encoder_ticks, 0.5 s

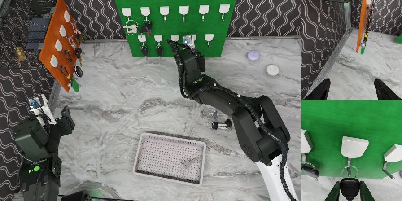R joints 35 135 99 10 36 5, 579 -40 123, 93 -9 -36, -3 -98 17, 29. L joints 20 42 32 -16 4 1, 279 399 217, 85 28 -44, 31 -95 0, 67. Camera -3 -1 868, 44 13 -89, 7 -99 -11
2442,3583,3177,2161,2461,2106,29,2273,2529,2412,1870,2090,2057,67

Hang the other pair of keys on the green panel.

2443,3584,3178,2156,2457,2102,43,2273,2529,2412,1870,2090,2057,67
